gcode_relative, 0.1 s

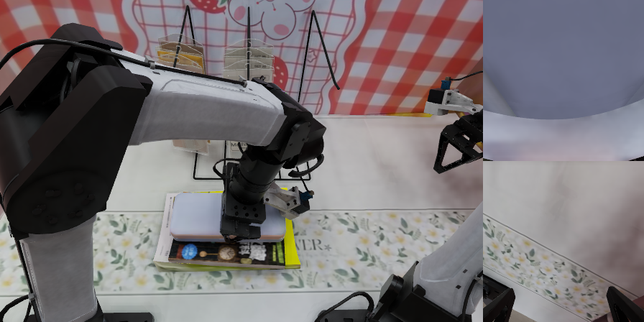R 265 -408 112, -11 21 -97, 42 -88 -24, 94. L 188 9 53, -1 28 -96, -100 2 1, 86. Camera -81 0 551, 62 -2 -78, -2 -100 1

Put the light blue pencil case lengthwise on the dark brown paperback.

T1 G91 G1 X0.0 Y0.0 Z0.0 A0.0 B0.0 C0.0 S94.6
T2 G91 G1 X-0.3 Y0.0 Z-0.2 A0.0 B0.0 C0.0 S79.3
